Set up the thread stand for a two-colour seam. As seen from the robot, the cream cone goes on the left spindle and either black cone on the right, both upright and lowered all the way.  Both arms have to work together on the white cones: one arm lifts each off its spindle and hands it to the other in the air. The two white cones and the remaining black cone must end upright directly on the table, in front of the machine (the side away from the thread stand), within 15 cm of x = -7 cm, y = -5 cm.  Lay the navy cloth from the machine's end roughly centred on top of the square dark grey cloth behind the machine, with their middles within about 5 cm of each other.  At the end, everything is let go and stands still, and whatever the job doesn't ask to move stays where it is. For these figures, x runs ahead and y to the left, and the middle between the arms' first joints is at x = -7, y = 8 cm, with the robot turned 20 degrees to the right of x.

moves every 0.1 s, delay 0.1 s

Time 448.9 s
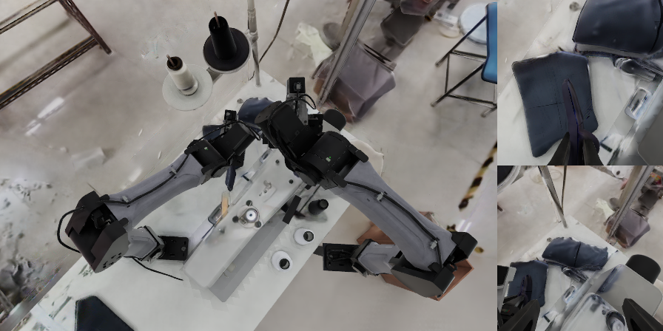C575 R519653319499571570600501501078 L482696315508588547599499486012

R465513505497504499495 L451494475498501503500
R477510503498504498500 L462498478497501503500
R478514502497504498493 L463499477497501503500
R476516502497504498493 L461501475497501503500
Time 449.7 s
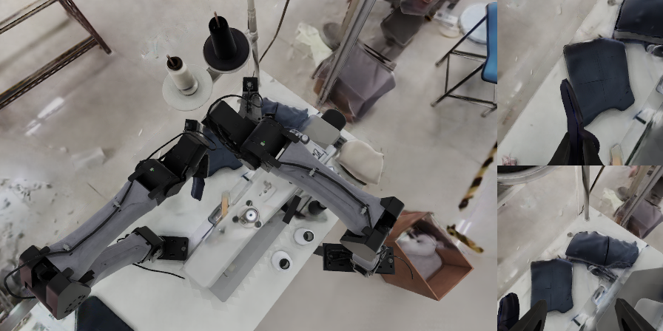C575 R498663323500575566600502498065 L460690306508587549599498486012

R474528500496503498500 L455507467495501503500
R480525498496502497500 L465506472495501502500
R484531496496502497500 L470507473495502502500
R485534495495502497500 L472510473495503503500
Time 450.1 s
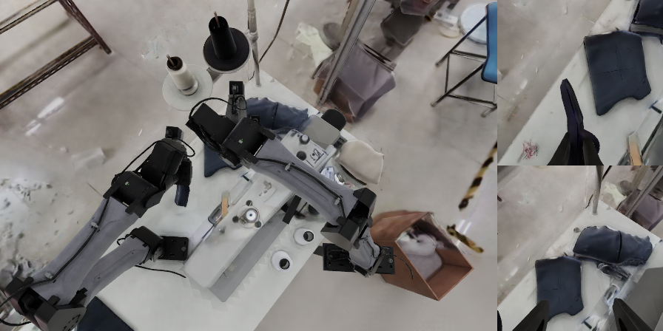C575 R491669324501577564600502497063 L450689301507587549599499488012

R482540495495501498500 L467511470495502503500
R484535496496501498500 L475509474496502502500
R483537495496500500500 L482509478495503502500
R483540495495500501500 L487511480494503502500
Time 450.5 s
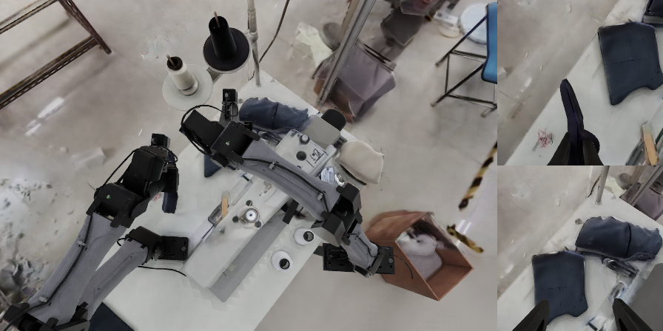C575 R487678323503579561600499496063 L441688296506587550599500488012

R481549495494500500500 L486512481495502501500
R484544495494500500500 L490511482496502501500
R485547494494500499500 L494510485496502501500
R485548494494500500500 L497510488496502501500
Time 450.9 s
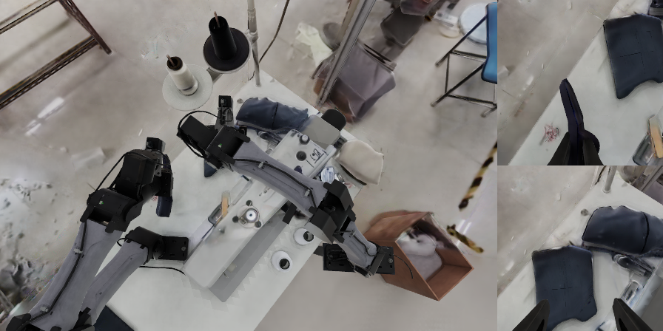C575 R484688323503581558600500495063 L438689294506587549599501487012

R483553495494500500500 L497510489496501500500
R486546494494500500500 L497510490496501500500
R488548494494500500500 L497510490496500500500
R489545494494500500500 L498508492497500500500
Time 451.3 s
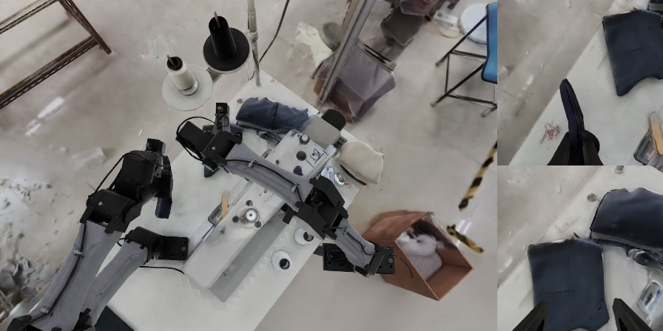C575 R480700323503583555600500495063 L438690292506588547599501486012

R489546495494500500500 L499504495
R490544494494500499500 L500501497
R493539494495499499500
R495532494496500499500
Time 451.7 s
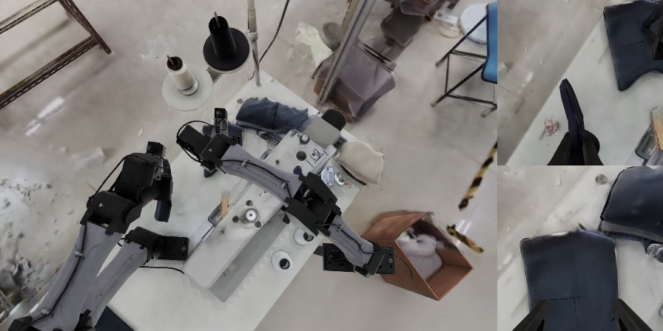C575 R477710323503585552600500495063 L438691291506589545599501485012

R496528494496500500500
R497528494496500499500
R499529493496500498500
R500529493496500498500
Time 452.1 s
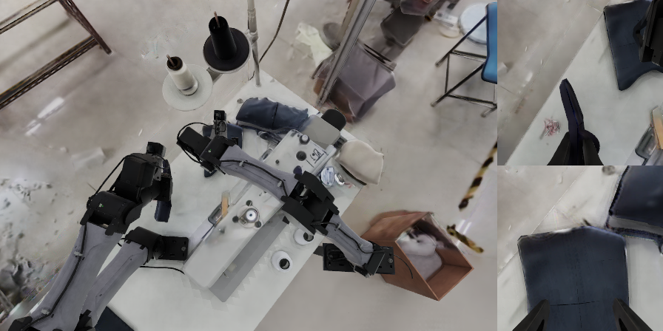C575 R476713324501585552600502495063 L438691291506589545599501485011

R501528493496500498500
R501527493497500498500
R501526494497500498500
R502523494497500498500
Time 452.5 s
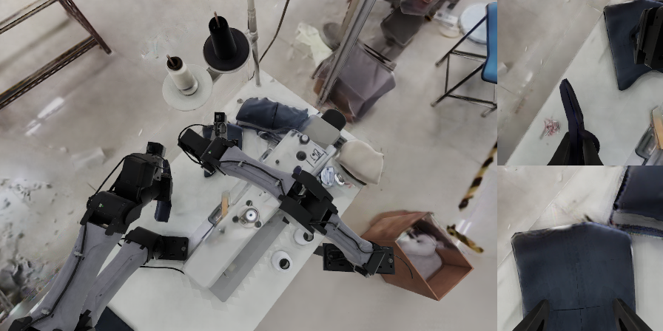C575 R476716323501586552600502495063 L438691291506589545599501485011

R502520494497500498500
R502519493497500497500
R502517493497500497500
R502517493497500497500
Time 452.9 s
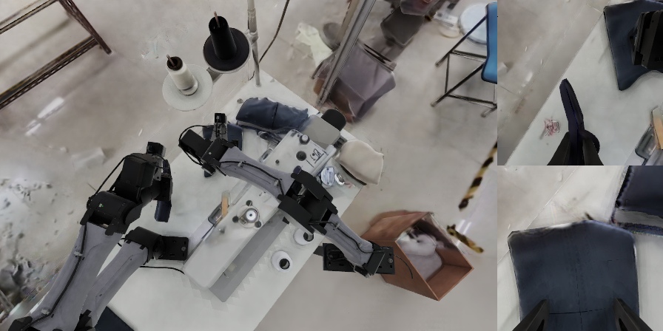C575 R476717323501586552600502495063 L438691291506589545599500485011

R502515494497500498500
R501510494497499498500
R501509494497499498500
R502509495498499498500
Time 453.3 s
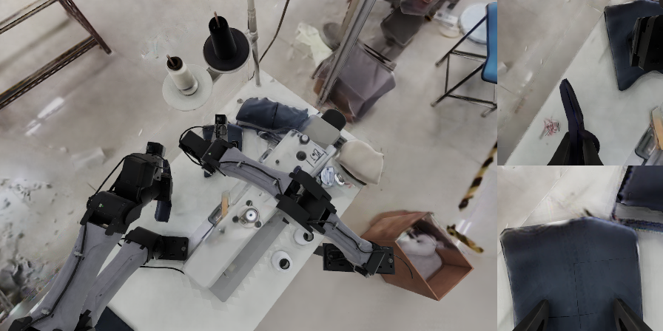C575 R476719323502586551600501494063 L438691291506589545599500486011

R501508495498499498500
R501507495498499498500
R501507495
R501506496
R501506496
R501506496
R501506497
R505506495497498499500
R508506494495497499500
R513505493494495499500
R518505492492494498500
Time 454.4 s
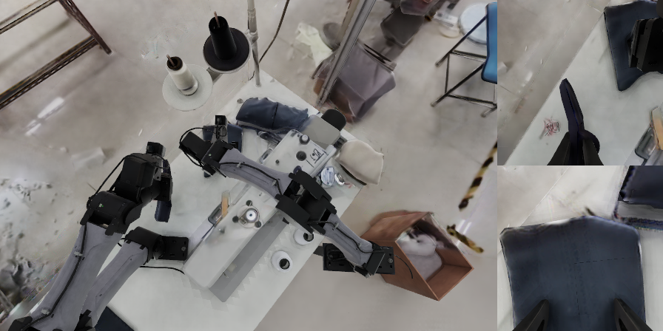C575 R476720323501585552600503494062 L438691291506589545599500486011

R521504491490492497500
R524504488488491496500
R528504487487491495500
R531504487486491494500
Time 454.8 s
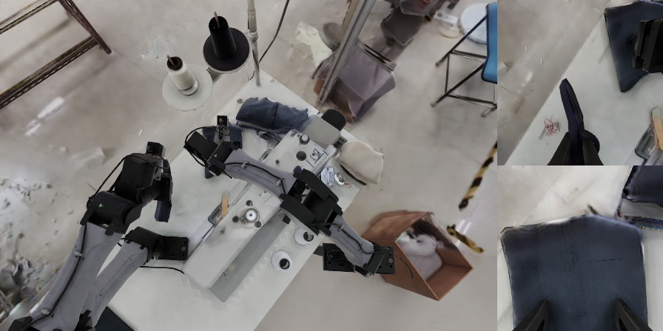C575 R476720322495586550600507499062 L438691291506589545599500486011

R533503487487491493500
R534503487487491493500
R536503487488492492500
R536503488488492492500
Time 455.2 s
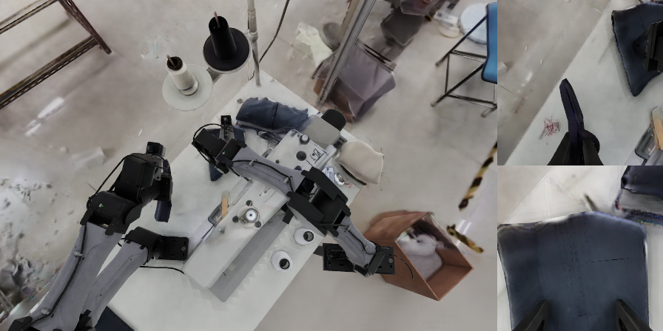C575 R479720321490590543599508506062 L438691291506589545599500486011

R533502490490494492500
R533502490490494492500
R533502490491495492500
R534502490491495492500
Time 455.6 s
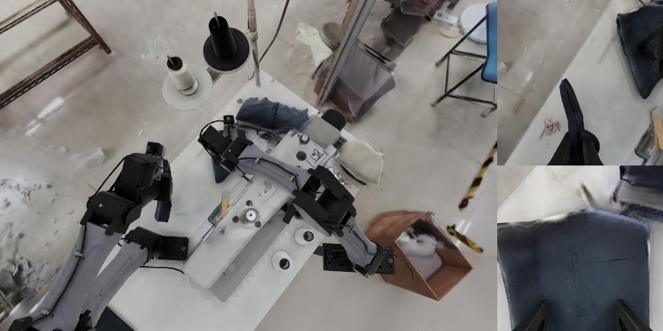C575 R482720319486592537599510511062 L438691291506589545599500486011

R535502490491495492500
R535501491491495492500
R534501491491496492500
R532501492493498491500
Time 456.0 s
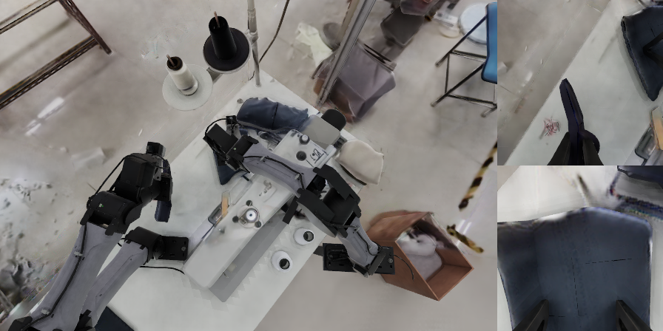C575 R484720318485593534598511515062 L438691291506589545599500486011

R530501493494499491500
R530501493494499491500
R529501493494500491500
R529501493494500491500
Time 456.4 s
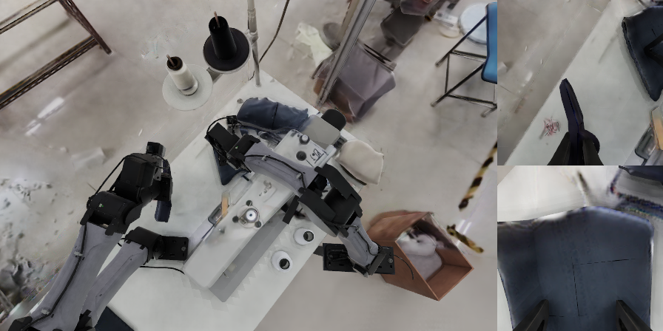C575 R484720318484593532598511516062 L438691291506589545599500486011

R529501493495500491500
R530501493495500491500
R530501493495500491500
R529501493495500491500
R528501494495500491500
R528501494495500491500
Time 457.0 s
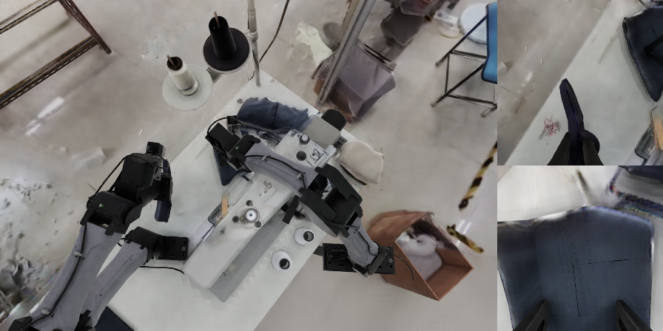C575 R485720318484593532598511517062 L438691291506589545599500486011

R529500494495500491500
R530499494495500491500
R531498494495500491500
R532498494495500491500
R531497494495500491500
R530496494495500491500
R530496495495501491500
R530495495495501491500
R530494495495500491500
R529493495495500491500
R530491495495501491500
R529490495495501491500
R529487495496501491500
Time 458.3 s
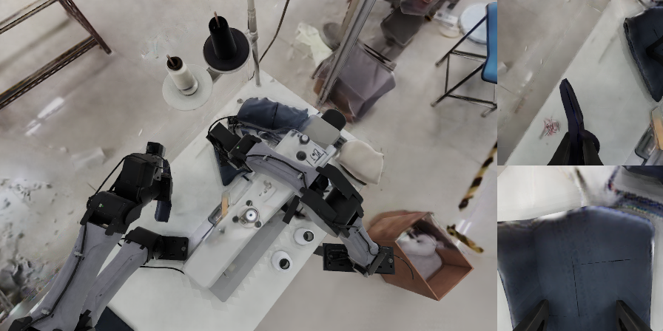C575 R485720318484594531598511517062 L438691291506589545599500486011

R528485496496501491500
R527481496496501492500
R526477497497501493500
R524478499498501494500
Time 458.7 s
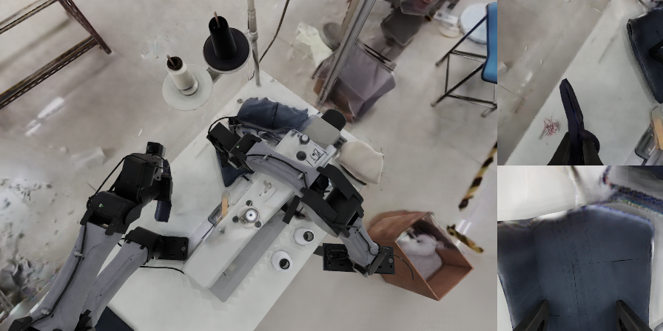C575 R487720317486595529598509517062 L438691291506589545599500486011

R522478500498501495500
R520478502499501495500
R519478502500500496500
R517479503500500497500
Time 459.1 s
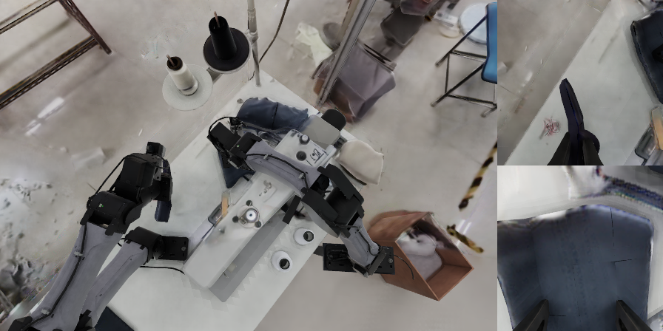C575 R488720316489596527598507517062 L438691291506589545599500486011

R516479504501500497500
R514480504
R508482505
R500483506504500501500
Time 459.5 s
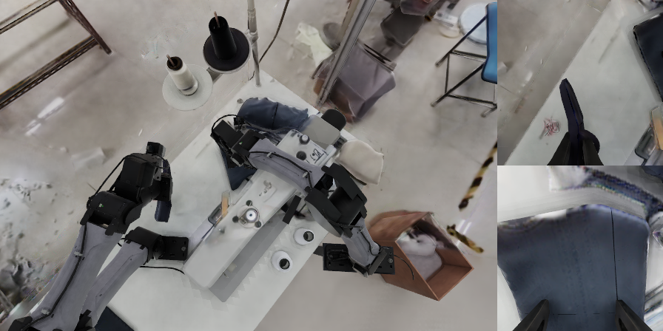C575 R493719315493597524599503516062 L438691291506589545599500486011

R495486508505500503500
R493489508505501503500
R493492508504501503500
R493494507504501503500
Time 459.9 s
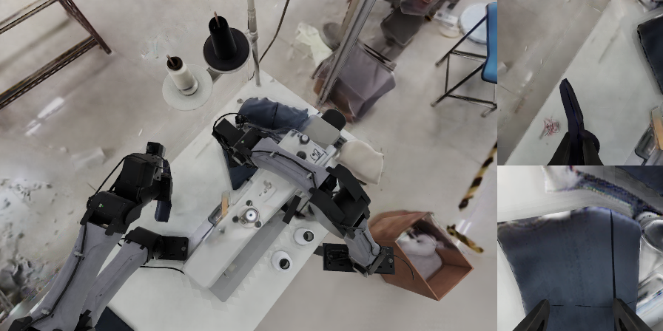C575 R495716315494597524599502517062 L438691291506589545599500486011

R493495506503501503500
R494495505502501503500
R494496504502501503500
R495497503
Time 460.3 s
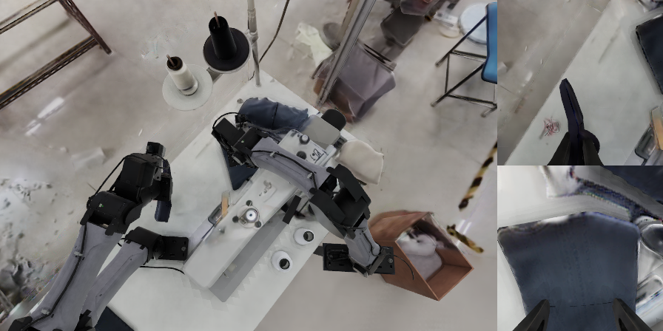C575 R494716316494596526599502517062 L438691291506589545599500486011

R497499501
hold
hold
hold
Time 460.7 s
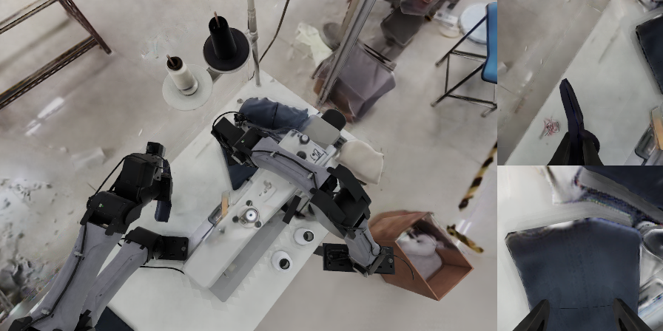C575 R493715316492596527599503517062 L438691291506589545599500486011

hold
R500504499
R500508498
R500513498500500499500
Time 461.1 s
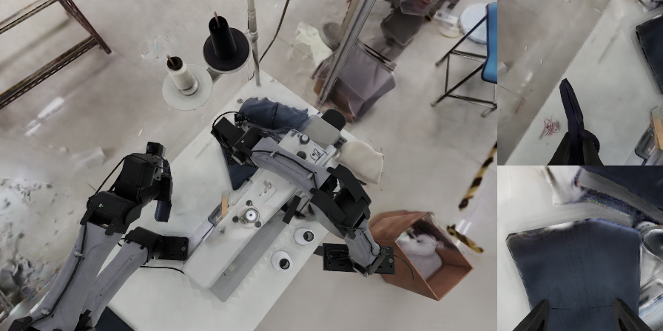C575 R493715317492596528599504516062 L438691291506589545599500486011

R502518496
R504522495499500496500
R505525493498499495500
R504522493498499496500
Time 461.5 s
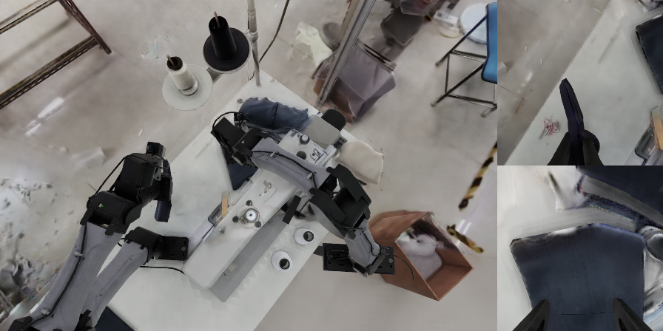C575 R492715318490595530599505515062 L438691291506589545599500486011

R505523492497499496500
R506523491496499495500
R506522491496499495500
R504521493496499495500
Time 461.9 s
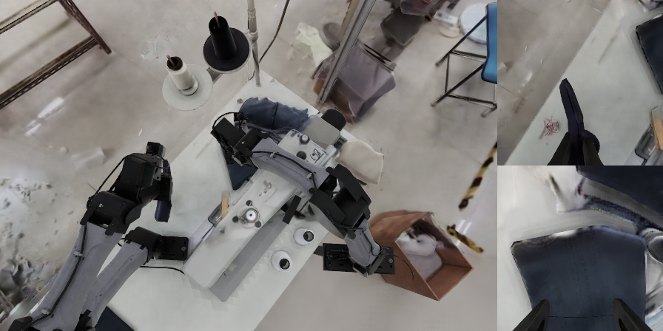C575 R492716318490595530599506515062 L438691291506589545599500486011

R502521495496499495500
R500521497496499495500
R499521499497499495500
R498520500496499495500
R499519500496499495500
R501518498496499495500
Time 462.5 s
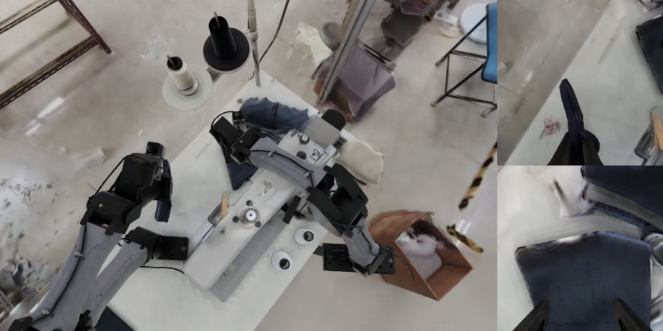C575 R490716320489594531599506515062 L438691291506589545599500486011

R504519495496499494500
R506519493495499494500
R506518494495499494500
R505517494495499494500
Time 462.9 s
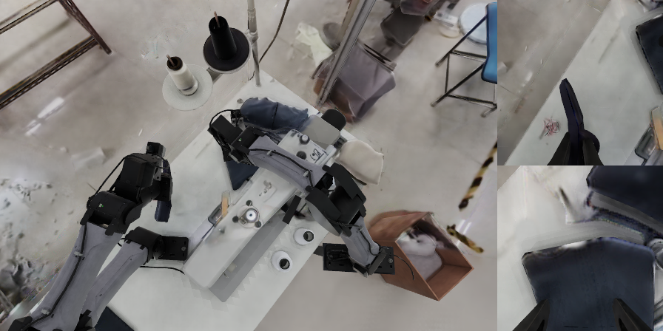C575 R489715320489594532599507515062 L438691291506589545599500486011

R505516494496499494500
R505516494496499494500
R506515493495499494500
R506512493495499494500
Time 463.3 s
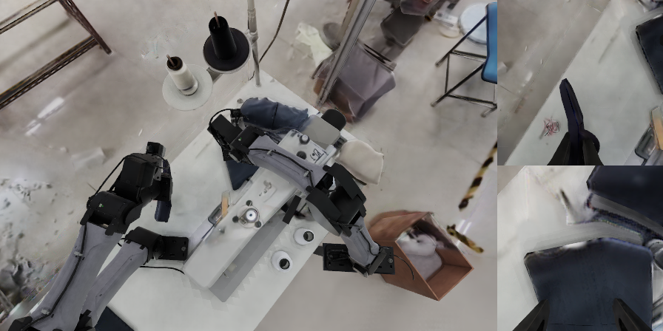C575 R489715320489594532599506515062 L438691291506589545599500486011

R505509494496499494500
R505506494496499495500
R505503494496499495500
R505505493496499495500
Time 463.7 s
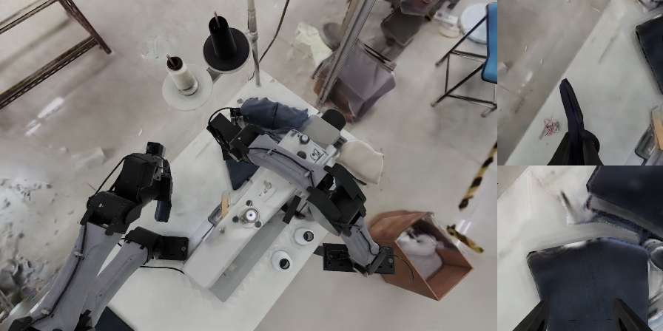C575 R489713320489594531599506515062 L438691291506589545599500486011

R505506494496499495500
R505509494496499495500
R505510494496499495500
R504510494497499496500
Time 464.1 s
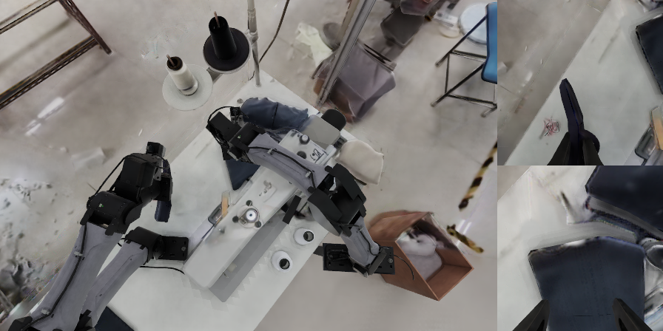C575 R489712320490595531599506515062 L438691291506589545599500486011

R504511494497499496500
R504511495497499496500
R503510496497499496500
R502509497498499497500
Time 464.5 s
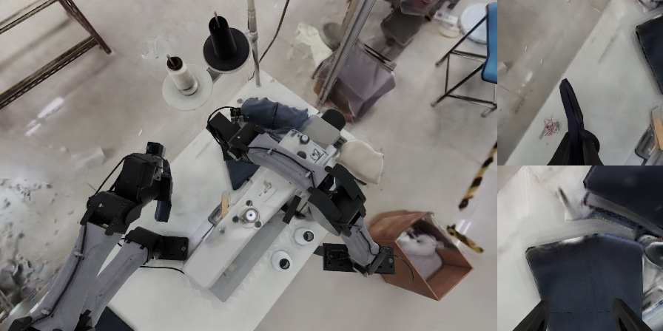C575 R490712319492595529599504515062 L438691291506589545599500486011

R501507498
R501503499
R501502500
R501502500
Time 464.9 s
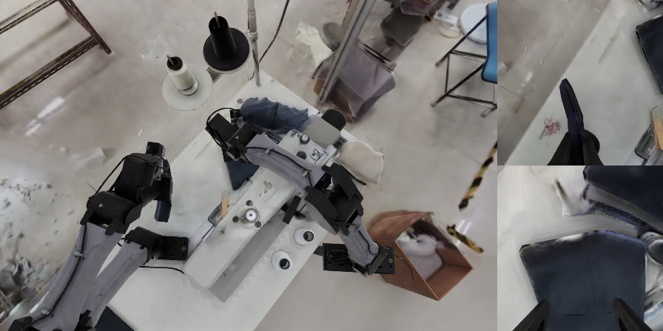C575 R490714319493596528599503516062 L438691291506589545599500486011

R501502500
R501502500
R501502500
R501502500
R501502500
R501502500
R501502500
R501502499
R501502499
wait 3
R502505499
R504510498
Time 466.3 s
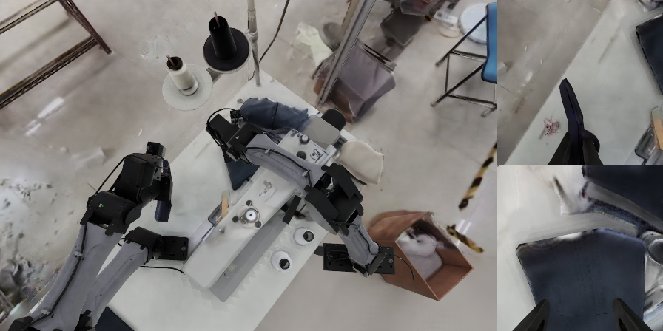C575 R491715318494596528599502516062 L438691291506589545599500486011

R504515498
R501514500
R497510504502500503500
R498511504502500503500
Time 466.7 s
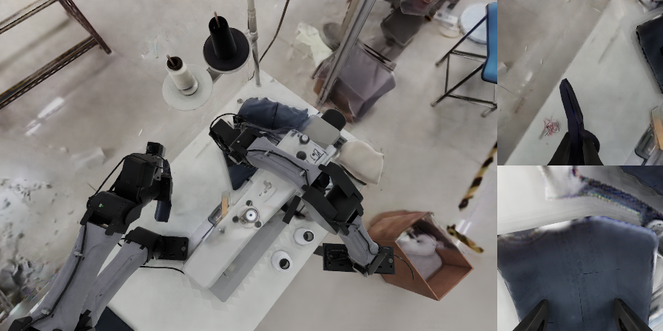C575 R493720317496596526599500516062 L438691291506589545599500486011

R498510503
R499509502
R500509501
R501509500
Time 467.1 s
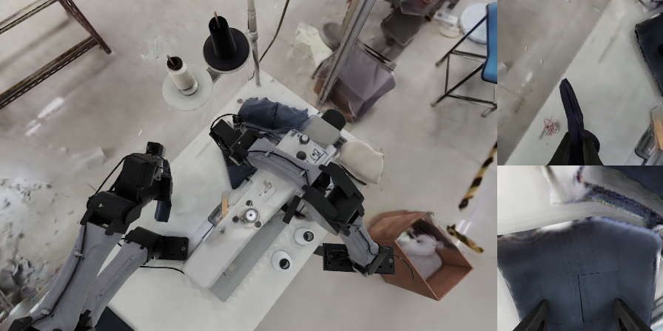C575 R492720317494596528599502516062 L438691291506589545599500486011

R499509501
R497509502
R496509504
R494509506
R493509508
R495509508
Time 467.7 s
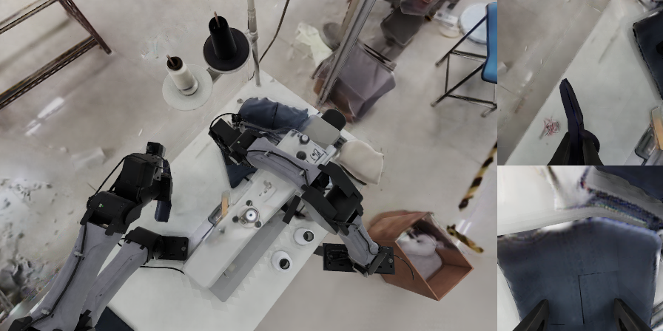C575 R490720319493595529599503516062 L438691291506589545599500486011

R497508505
R499507502
R501507500
R501506500
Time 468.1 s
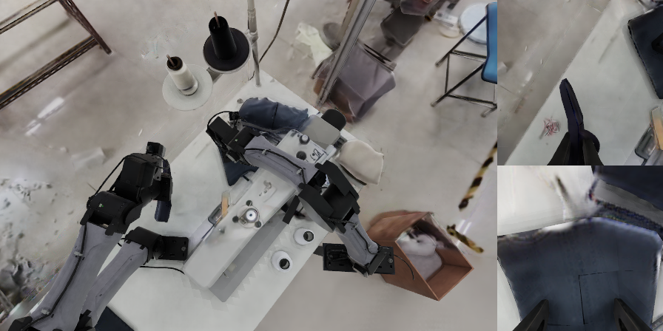C575 R489720320492595530599503516062 L438691291506589545599500486011

R501505500
R501505500
R501504500
R501503500
R501502500
R501500500
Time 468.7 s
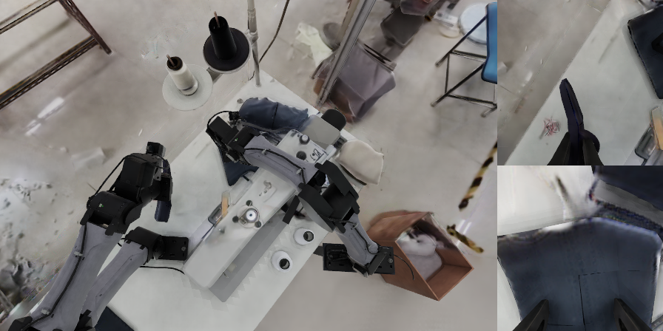C575 R489720320492595530599503516062 L438691291506589545599500486011

R501497499
R501494499
R501489500
R502483500
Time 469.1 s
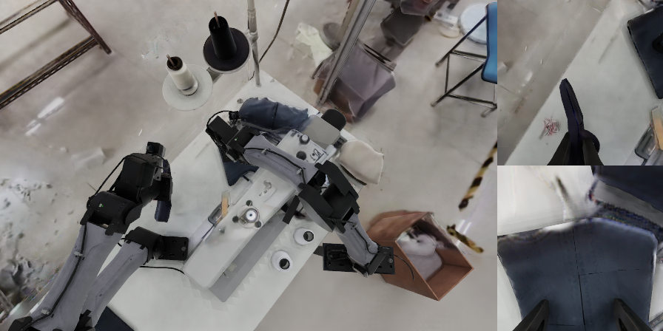C575 R489719320493595529599503516062 L438691291506589545599500486011

R501485501
R499487501
R498489502
R497489503
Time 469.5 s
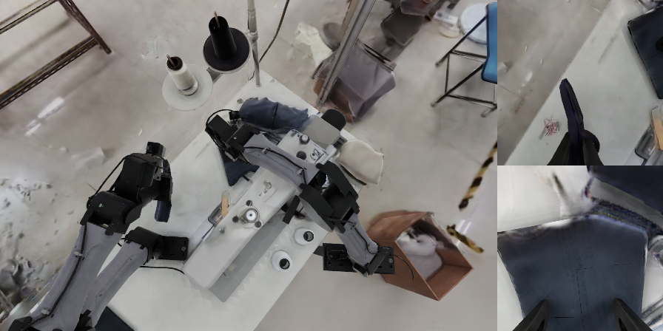C575 R490718319495596527599501516062 L438691291506589545599500486011

R497489504
R496489504
R496491503
R498494501
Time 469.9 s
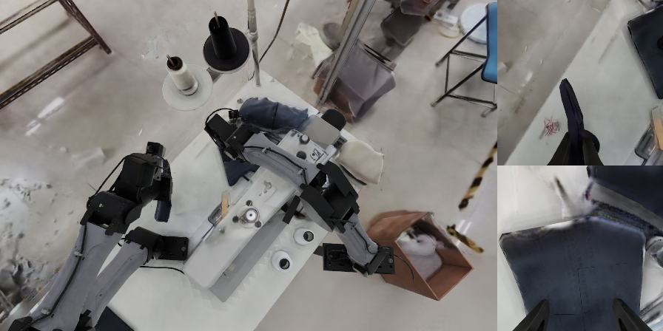C575 R489716320494596528599501516062 L438691291506589545599500486011

R499497500
R500498500
R500498500
R499498500
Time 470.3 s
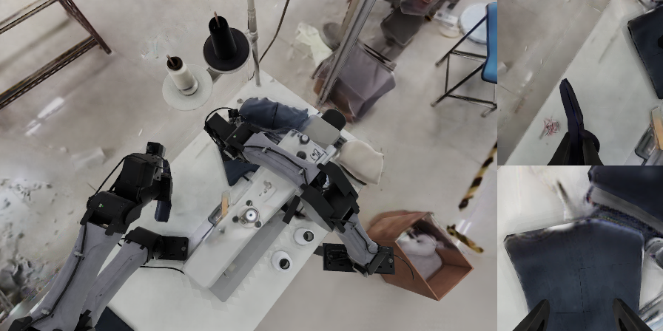C575 R489716320494596528599501517062 L438691291506589545599500486011

R499498500
R499498500
R499498500
R499498500
R500498501
R500498501
R500498501
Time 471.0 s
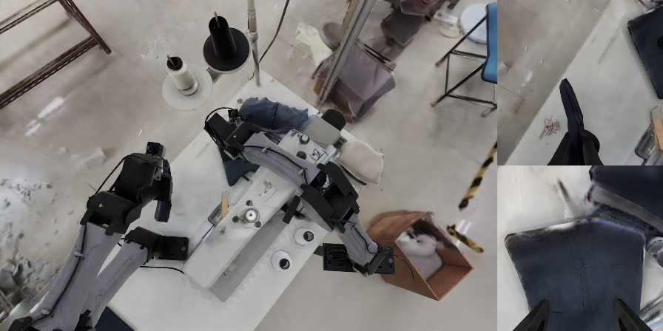C575 R489716320494596527599502516062 L438691291506589545599500486011

R500498501
R499498500
R499498500
R499498500
R499498500
R499498500
R500489501502502500500
R501479501503504500500
R502465501506506500512
R505453502509508500512
R508445503510510499507
R509441503512511499510
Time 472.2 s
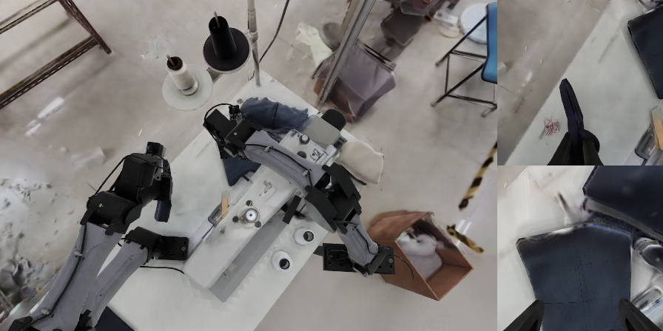C575 R489709321494595530599502513073 L438691291506589545599500486011

R511443502512511498510
R516448500511511497505
R515461499509510497500
R517461500509509497507 L504501504500500499500
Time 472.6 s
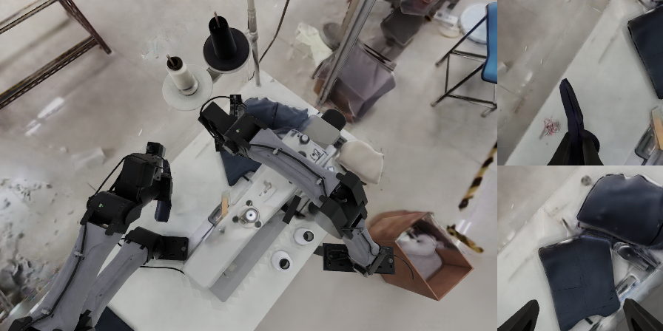C575 R491691322495591540600503505083 L438691291506589545599500486011

R519458501510509497507 L509503507500499497500
R520451502512509497500 L512503510500499496500
R517456502511508498500 L512502509500499496500
R521456502512507498500 L520504514500498493500
